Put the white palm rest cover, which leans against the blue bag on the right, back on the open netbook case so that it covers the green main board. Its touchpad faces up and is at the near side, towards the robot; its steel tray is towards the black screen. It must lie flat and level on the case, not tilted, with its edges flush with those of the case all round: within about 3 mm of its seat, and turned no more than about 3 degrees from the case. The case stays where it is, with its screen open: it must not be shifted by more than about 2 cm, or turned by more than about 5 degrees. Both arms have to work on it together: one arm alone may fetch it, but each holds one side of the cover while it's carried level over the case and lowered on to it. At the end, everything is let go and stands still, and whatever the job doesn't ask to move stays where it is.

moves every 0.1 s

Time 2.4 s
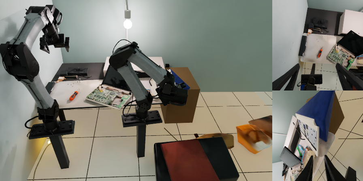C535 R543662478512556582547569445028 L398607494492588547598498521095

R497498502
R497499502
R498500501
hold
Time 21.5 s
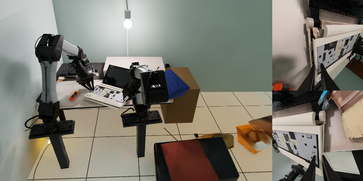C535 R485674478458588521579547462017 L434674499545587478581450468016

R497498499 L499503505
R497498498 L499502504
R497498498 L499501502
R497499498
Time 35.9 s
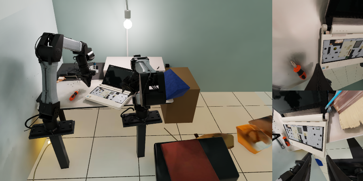C535 R486663477457588520579548462037 L428670503514598489591483463000

L495483505
L496483506503501499500
L496483506503501499500
L496486505503501499500
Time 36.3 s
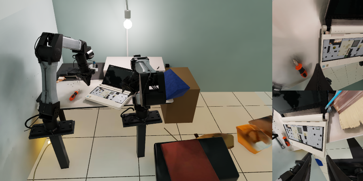C535 R486663477457588520579548462037 L428667504515598491591483462000

L497491502
L499497500
hold
hold
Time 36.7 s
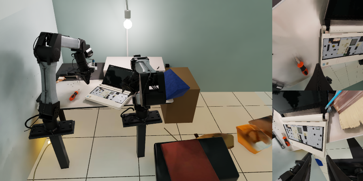C535 R486663477457588520579548462037 L427665504515598491590483461000

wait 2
L501511500
L502521500
L503530499
L504537498
L505535499
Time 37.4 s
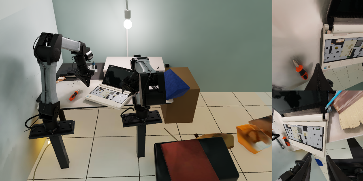C535 R486663477457588520579548462037 L427671504515598492590483461000

L505533499
L505525499
L506518498
L508514496
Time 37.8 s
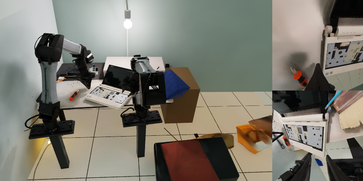C535 R486663477457588520579548462037 L428675505516599493590483460000

L508514494
L509514492497499501500
L508514491497498501500
L508513491497498501500
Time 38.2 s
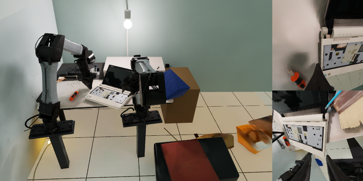C535 R486663477457588520579548462037 L430675504516599493590483460000

L507513491497498501500
L506511493
L504511494
L502511495
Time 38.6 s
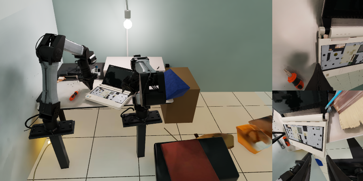C535 R486663477457588520579548462037 L431675503516599493590483461000

L502511495
L502511495
L501510495
L501507497
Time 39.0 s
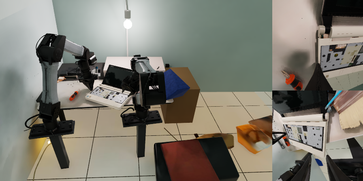C535 R486663477457588520579548462037 L432676503515599493591483461000

L500506498
L500506498
L500506498
L500506498
L500506498
L500506498
L500506498
L500505498
L500505498
L500505498
L499503499
L497500501
L494502502
L490504504
L492506503
L492509503
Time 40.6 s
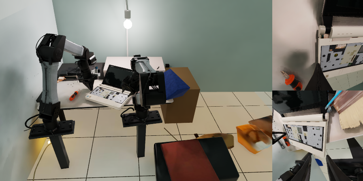C535 R486663477457588520579548462037 L432676503517598492591482462000

L493509503
L493509503
L493509503
L493509503
L493509503
L493509503
L493509503
L493509503
L493509503
L493509503
L493509503
L493509503
L493509503
L497505501
L501501499
L501497499
L499492500
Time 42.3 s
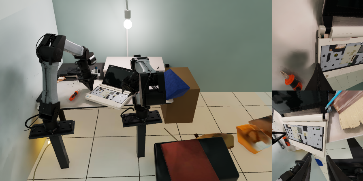C535 R486663477457588520579548462037 L432676503517598492591481462000

L497491501
L494491503
L491492505
L488494507
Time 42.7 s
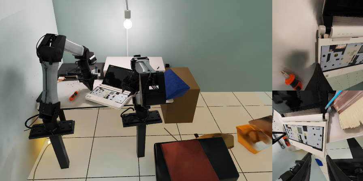C535 R486663477457588520579548462037 L431676503516598491591482462000

L489499506
L490505506
L492508505
L494508504
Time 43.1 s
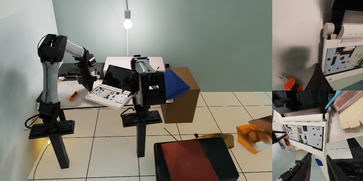C535 R486663477457588520579548462037 L430680502515598489591482463000

L495500505503501500500
L496495507504501499500
L496495507503501499500
L496495507503501499500
L496495507504501500500
L496495507504501500500
L496495507504501500500
L496495507503501499500
L496495506503501499500
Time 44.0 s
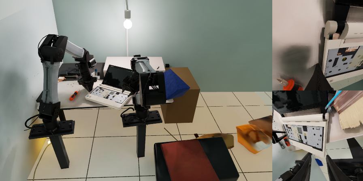C535 R486663477457588520579548462037 L430681502515598488591481462000

L496495506503501499500
L497495506503500500500
L497495505
L498495504
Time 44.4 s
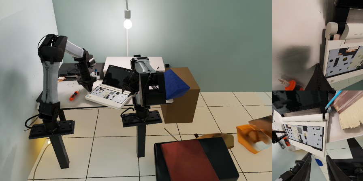C535 R486663477457588520579548462037 L429681503516598489590481462000

L498495504
L499495502
L500495500
L501495499
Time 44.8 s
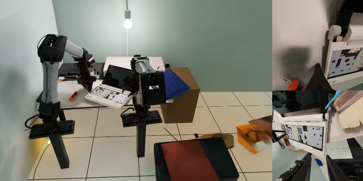C535 R486663477457588520579548462037 L428681504515599491591483461000

L502496498
L502497498
L502498498
L502499498
L501499499
L501499499
L501499499
L501499499
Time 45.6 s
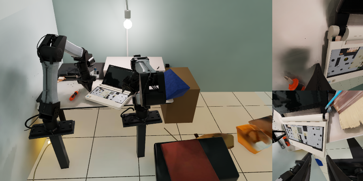C535 R486663477457588520579548462037 L428680504515599492591483461000

hold
hold
hold
L502499501
L502499501
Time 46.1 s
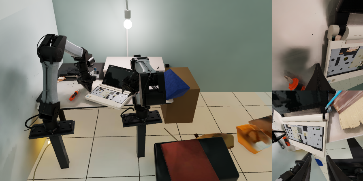C535 R486663477457588520579548462037 L428680504515599492591483461000

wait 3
L503499498
L506498497
L507498496
L509498495
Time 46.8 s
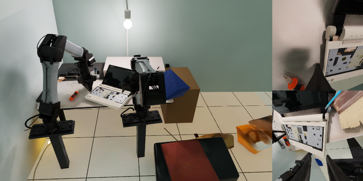C535 R486663477457588520579548462037 L429679504515599492591483461000

L508499496
L507500496
L507501496
L507501495
